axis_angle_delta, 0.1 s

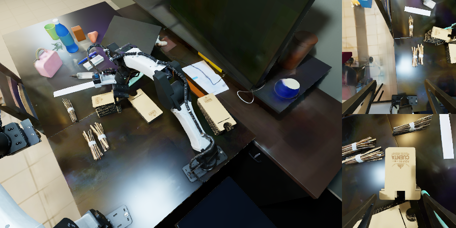R 471 -34 108, 11 49 -87, 98 -22 0, 94. L 273 278 303, 47 0 -89, 3 -100 2, 94. Camera -111 23 767, 45 -29 -85, -53 -85 1

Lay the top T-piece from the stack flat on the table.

right position: 0.0 0.0 -0.5; rotation: 0.90 0.19 -0.39 0.2
left position: 0.0 0.0 0.0
